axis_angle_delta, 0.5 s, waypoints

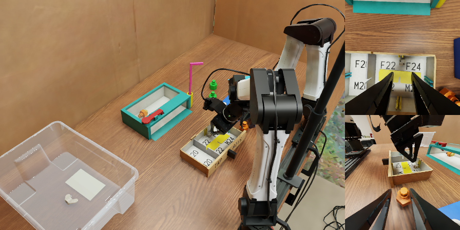R 203 -140 41, 25 93 -26, 96 -27 -1, 37. L 275 -20 59, 43 -1 -90, -4 -100 -1, 36. Camera -44 666 779, 46 -60 -66, -79 -61 0

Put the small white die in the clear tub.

right gripper: 3.7
left position: 1.5 -0.1 -3.5; rotation: 0.62 0.78 -0.10 0.5; gripper: 3.6
